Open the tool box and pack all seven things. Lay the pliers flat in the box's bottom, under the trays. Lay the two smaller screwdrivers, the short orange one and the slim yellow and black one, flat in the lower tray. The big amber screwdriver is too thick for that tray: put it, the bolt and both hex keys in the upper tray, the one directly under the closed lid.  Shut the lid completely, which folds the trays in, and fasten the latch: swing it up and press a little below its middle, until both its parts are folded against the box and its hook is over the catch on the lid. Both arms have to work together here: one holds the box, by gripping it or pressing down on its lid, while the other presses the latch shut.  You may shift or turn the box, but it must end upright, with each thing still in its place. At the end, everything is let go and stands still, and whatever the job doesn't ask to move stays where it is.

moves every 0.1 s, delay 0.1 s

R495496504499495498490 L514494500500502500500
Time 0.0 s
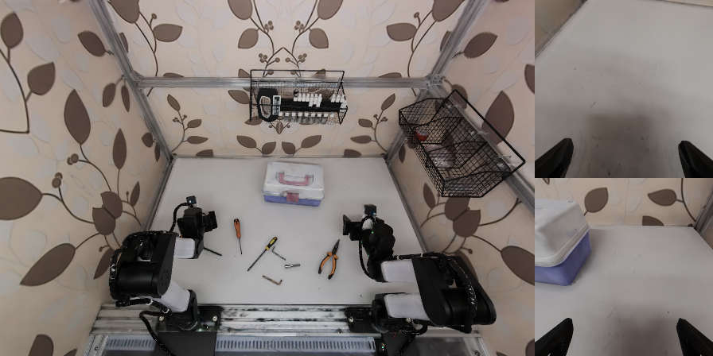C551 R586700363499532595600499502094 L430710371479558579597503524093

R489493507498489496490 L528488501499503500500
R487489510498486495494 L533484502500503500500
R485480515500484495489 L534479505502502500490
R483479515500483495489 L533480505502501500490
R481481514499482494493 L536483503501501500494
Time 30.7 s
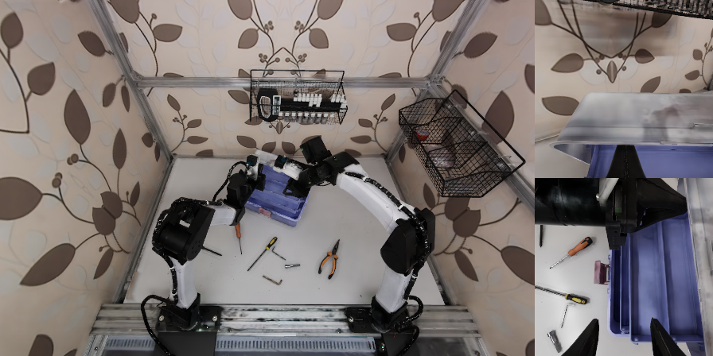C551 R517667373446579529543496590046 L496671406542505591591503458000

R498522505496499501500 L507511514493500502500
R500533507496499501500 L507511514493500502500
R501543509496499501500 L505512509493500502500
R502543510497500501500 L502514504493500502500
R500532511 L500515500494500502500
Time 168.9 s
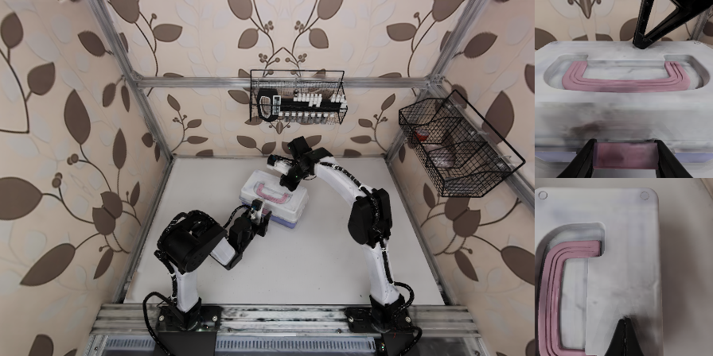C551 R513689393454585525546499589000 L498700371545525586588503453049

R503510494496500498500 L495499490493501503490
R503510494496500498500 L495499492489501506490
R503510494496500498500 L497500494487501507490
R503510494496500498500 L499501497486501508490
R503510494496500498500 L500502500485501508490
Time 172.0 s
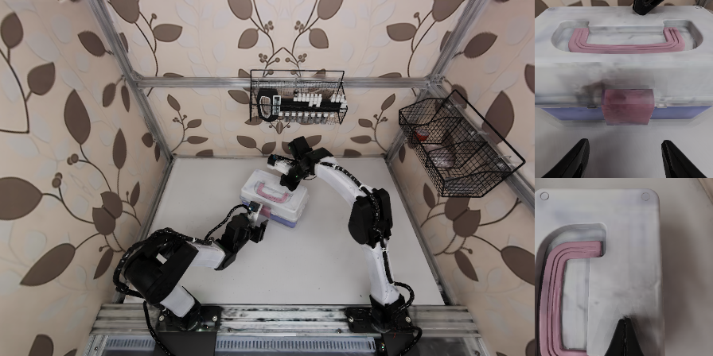C551 R514689394453585526546499589000 L493702362543544579587502451062

R502510492496499497500 L500495499513499493486
R502510492496499497500 L502486501511499494486
R502510492496499497500 L502480502509499494486
R502510492496499497500 L500486500506499496486
R502510492496499497500 L499493498503499498486
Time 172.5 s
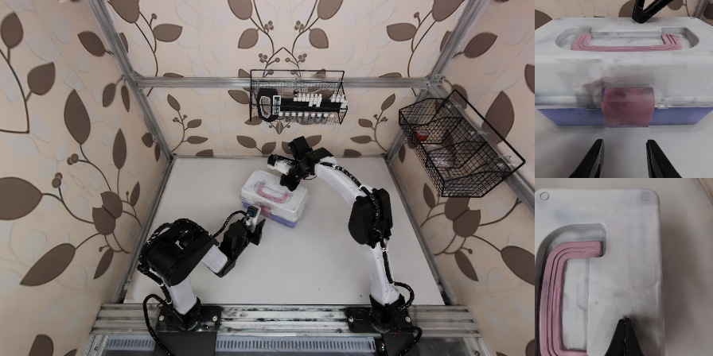C551 R514689394453585526546499589000 L493702363545533583587503452035

R502510492496499497500 L498498497501499499486
R502510492496499497500 L498500496500500500486
R502510492496499497500 L498500496500500500487
R502510492496499497500 L498500496500500500490
R502510492496499497500 L498500496500499500493
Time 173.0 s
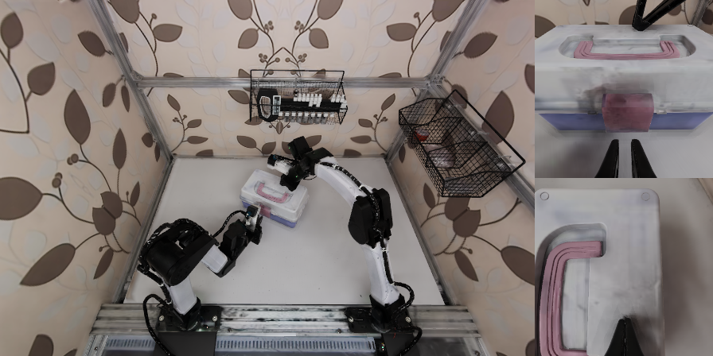C551 R514689394453585526546499589000 L493701363545531583588503452009

R502510492496499497500 L498500496500499500495
R502510492496499497500 L498500497
R502510492496499497500 L498500497
R502510492496499497500 L498500497
R502510492496499497500 L498500497
R502510492496499497500 L503502504
R502510492496499497500 L507505511
R502510492496499497500 L510506516
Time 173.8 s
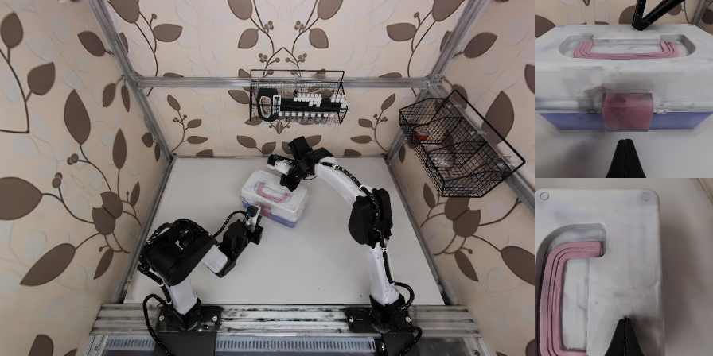C551 R514689394453585526546499589000 L493702363545532583588503452000

R502510492496499497500 L511505518
R502510492496499497500 L510502516
R502510492496499497500 L509501514
R502510492496499497500 L507503513
R502510492496499497500 L506504512
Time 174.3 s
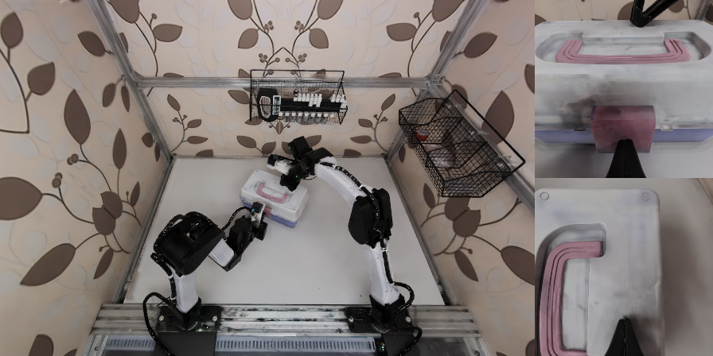C551 R514689394453585526546499589000 L497704368545532583588503452000

R502510492496499497500 L504505510
R501510493496499498500 L502505507
R501509493496499498500 L501503505
R501509493496499498500 L502501507502500498500
R501509493496499498500 L503500509502500498500
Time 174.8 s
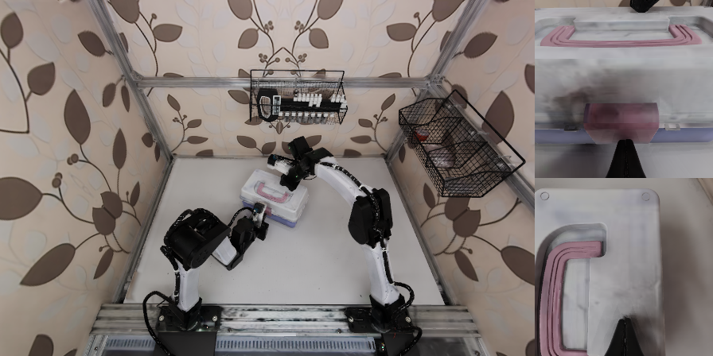C551 R514689394453585526546498589000 L498708369545533583588503452000

R501509493496499498500 L504499511
R501509493496499498500 L505499513
R501509493496499498500 L505496512502500498500
R501509493496499498500 L505494512503500497500
R501509493496499498500 L505491511503500497500
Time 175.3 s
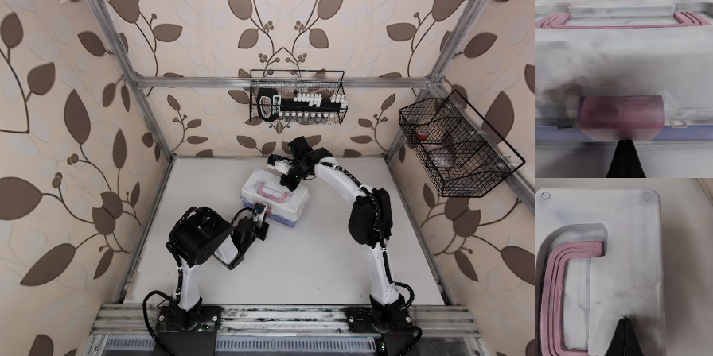C551 R514689394453585526546498589000 L498710370544535583588503452000

R501509493496500498500 L505491511503500497500
R501509493496500498500 L504490510503500497500
R501509493496500498500 L504490510503500497500
R501509493496500498500 L504490510503500497500
R501509493496500498500 L505490510503500497500
R501509493496500498500 L505490510503500497500
R501509492496499498500 L504490510503500497500
R501509492496499498500 L504491509503500497500
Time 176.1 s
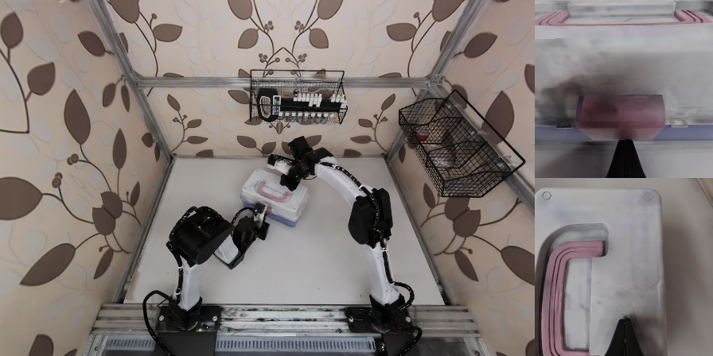C551 R514689394453585526546498589000 L498710371544535583588503452000

R501509492496499498500 L504491509503500497500
R501509492496500498500 L504490509504500497500
R501509492496500498500 L504490509504500497500
R501509492496499498500 L504491508503500497500
R501509492496499498500 L504490508503500497500
R501509492496500498500 L504490508503500497500
R501509492496500498500 L504490508503500497500
R501509492496499498500 L504490508504500497500
R501499492497499500500 L498489497503500497514
R501488492498499502500 L492487486503500497506
R501478492498499504500 L487480477501500499528
R500468492499499506500 L482474470498499501523
R502458490501499507514 L483468470494499503540
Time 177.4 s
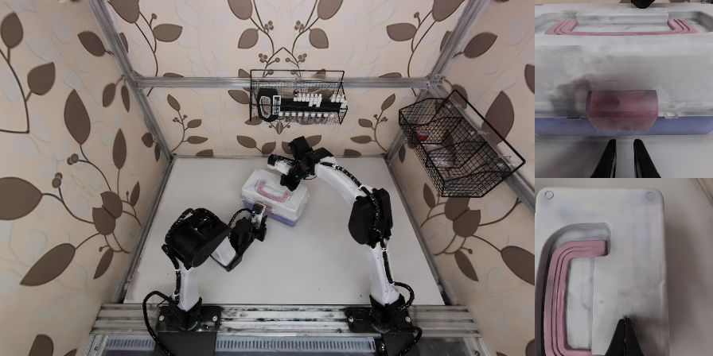C551 R514689393453585525546499589000 L497706368545532583587503451023

R503447492504500509510 L482474469489499506540
R507438489506501509537 L485499473487499508528
R509431489509501510529 L488524478485499509508
R508426491512501511517 L491541484485499510500
R503429500514501512500 L493538486487499508500
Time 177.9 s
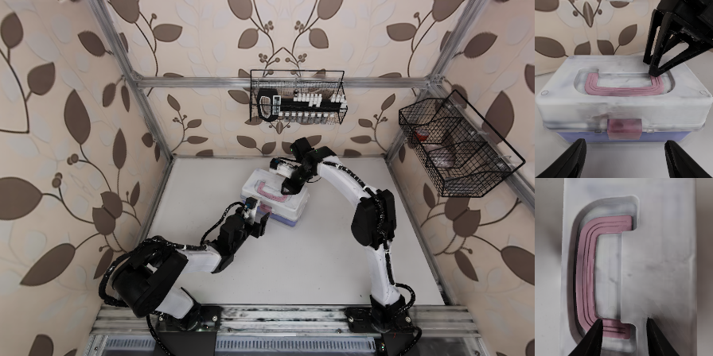C551 R517687385455588515545508589039 L493689363546530584587502451070

R499436508515501512500 L494528488491499505500
R500441508514501512531 L495524489492499504500
R501442507514501512531 L495522490493499504500
R502439506514501512517 L495522490493499504500
R502436507516502512500 L495521490493499504500
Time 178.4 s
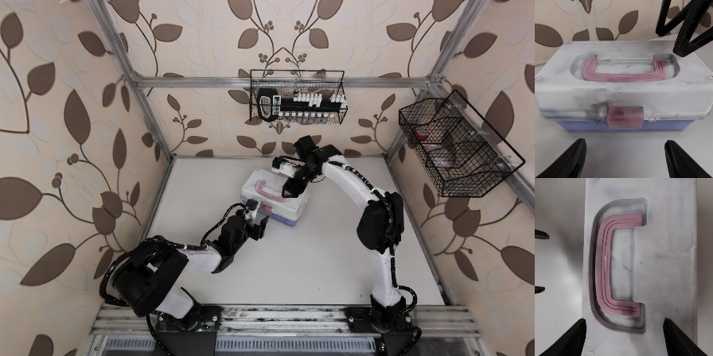C551 R518682381454587514544509589070 L493692362545535582587503451070

R501436507516502512500 L495521490494499503500
R501438507516502512500 L495520490494500503500
R501440508515501512500 L495520490494500503500
R501441508515501512500 L495519490494500503500
R501443509515501511500 L495519490494499503500
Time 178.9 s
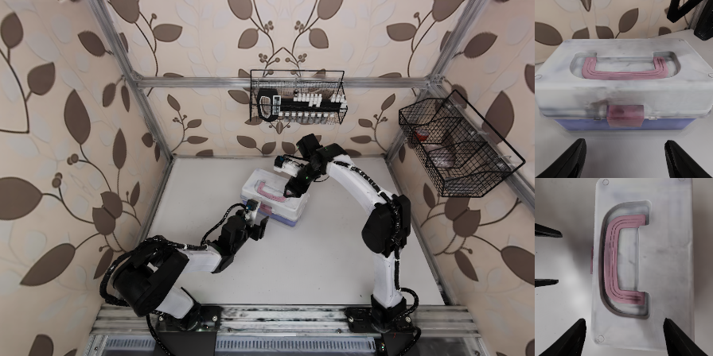C551 R520678379453587515544508589070 L493692362545535582587503451070

R500444510515502511500 L495519490494499503500
R499446511515502511500 L495519491494499503500
R498447512515502511500 L495519491494499503500
R498448513515501511500 L495519490494499503500
R498448513515501511500 L495519490494499503500
R498448513515501511500 L495519490494500503500
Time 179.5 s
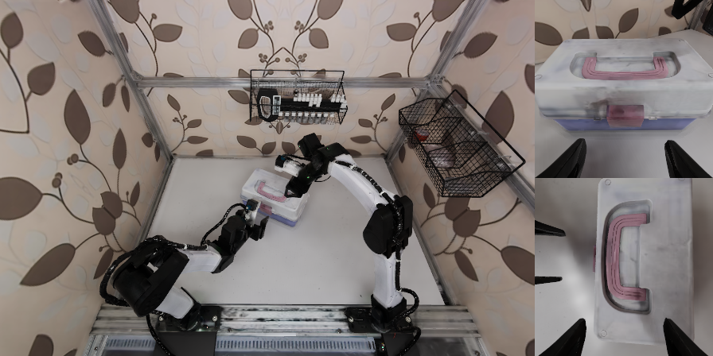C551 R520677378453587515544509589070 L493692362545535582587503451070

R498448513515502511500 L495519490494500503500
R497447514516502512500 L495519490494500503500
R497447514516501512500 L495519490494499503500
R497447514516501511500 L495519490494499503500
R497446514516501512500 L496516492495499503500
R497447515516502512500 L497514493496500502500
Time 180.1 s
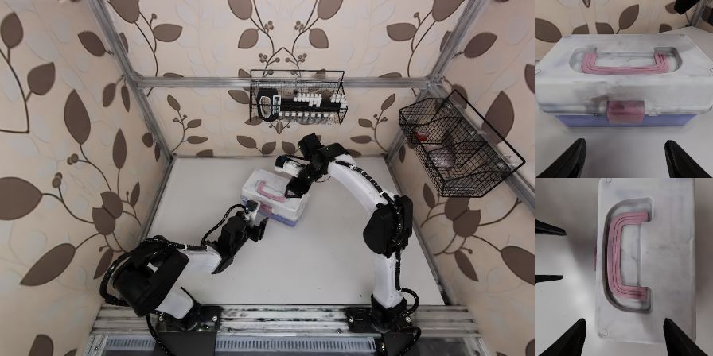C551 R520677377453587515544509589070 L492694361544537582587503452070

R497446515516502512500 L497513493496500502500
R497447515516502511500 L497513493496500502500
R497447515516501511500 L497513493496499502500
R497446515516501511500 L497513493496499502500
R497447515516501511500 L497513493496499502500
R497446515516502512500 L496513493496499502500
R497446515516502512500 L496513494496499502500
R497446515516502512500 L496513494496499502500
R497446516517501512500 L496513493496500502500
R500500500500500500500 L500500500500500500500
hold
R500497502
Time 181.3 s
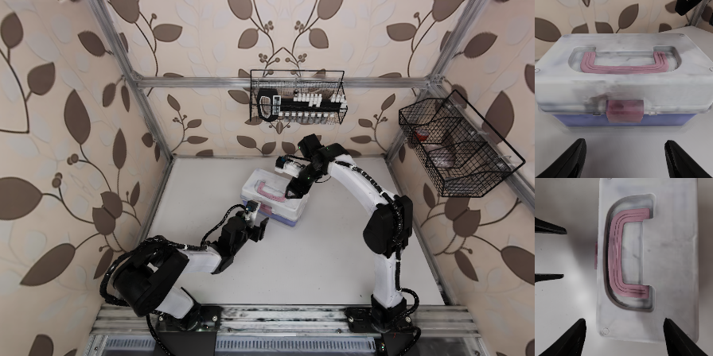C551 R522681375455589509545513589070 L492694361544537582587503451070

R498486510506501503500
R495475515510501506500
R495473515511501506500
R495473515511501506500
R501465512511501506500
R506456508511501506500
R511448504511501506500
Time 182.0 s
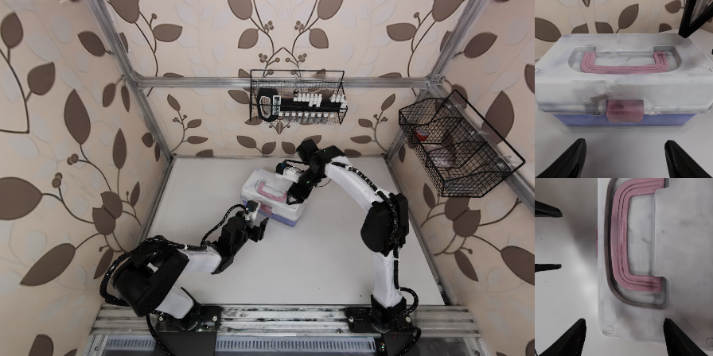C551 R522684373457590505545516588070 L492694361544537582587503451070

R514439502512501506500
R517430502514501507500
R518426502515500508500
R512437503514500508500
R506450504513500507500
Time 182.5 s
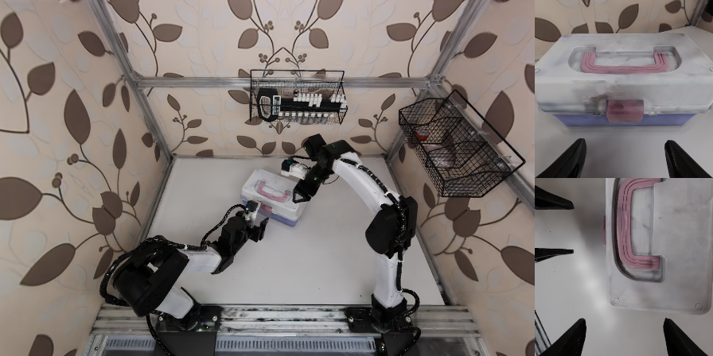C551 R529674371458591506545516588070 L492694361544537582587503451070

R501461505511500507500
R499464507511500507500
R498464508512500507500
R498463510512500508500
R498463510513500508500
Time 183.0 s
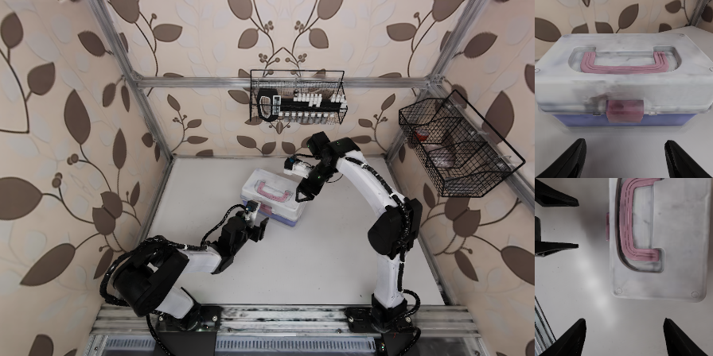C551 R529673369459591504545516588070 L492694361544537582587503451070

R497463510513500508500
R497463511513500508500
R497463511513500508500
R497463511513500508500
R497463511513500508500
R497463511513500508500
R498466510512500507500
R498473508510500506500
R498485505506500504500
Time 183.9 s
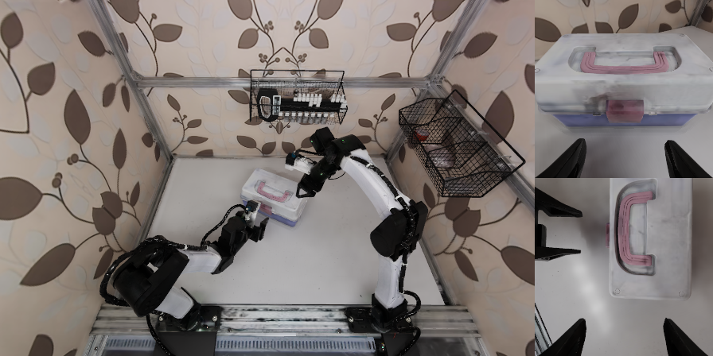C551 R529665371455588513545510589070 L492694361544537582587503451070

R497496504502500502500
R497500504
R497500504
R497500504
R498500504
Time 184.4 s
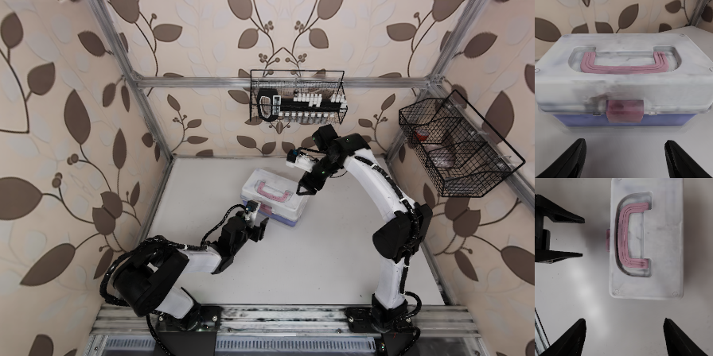C551 R529664371454588514544510589070 L492694361544537582587503451070

R498501504
R498501504
R498501504
R497501504
R497501504
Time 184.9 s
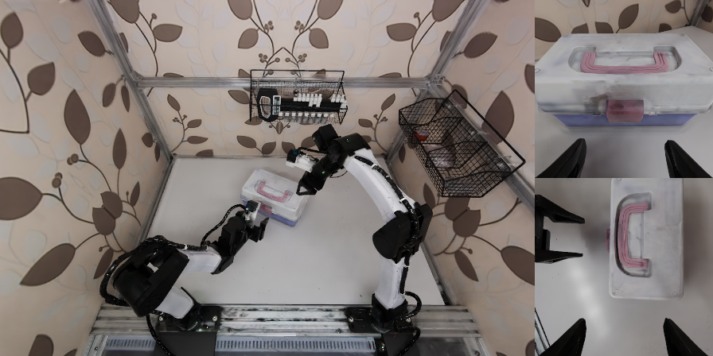C551 R529664371454588514544510589070 L492694361544537582587503451070

R498501504
R497501504
R497501504
R498501504
R498501504
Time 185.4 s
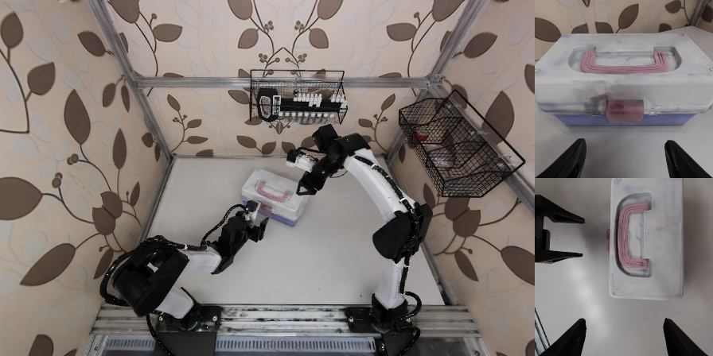C551 R529664371454588514544510589070 L492694361544537582587503451070

R497501504
R497501504
R498501504
R497501504
R497501504
R498501504
done
